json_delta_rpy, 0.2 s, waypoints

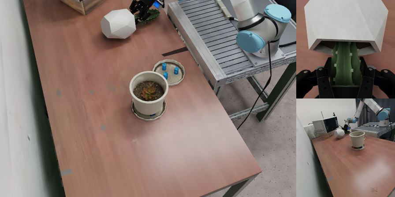R 540 -440 64, 74 22 -63, 28 -96 -1, 57. Camera 895 734 1153, -19 -51 -84, -93 36 0

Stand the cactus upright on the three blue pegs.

{"arm": {"position": {"x": 0.1, "y": -0.2, "z": 18.5}, "rotation": {"roll": -0.1, "pitch": 0.0, "yaw": -0.1}, "grip": 0.20}}
